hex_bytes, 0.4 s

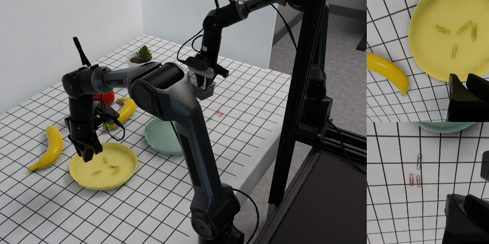R 74 693 1141, -7 100 -1, -83 -5 56, 21. L -249 696 801, -6 100 5, 67 8 -74, 19. Camera 776, 0 59 81, 100 -1 0

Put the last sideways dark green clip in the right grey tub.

9775B792E8627F09B3C737F97F9806800800800CD1
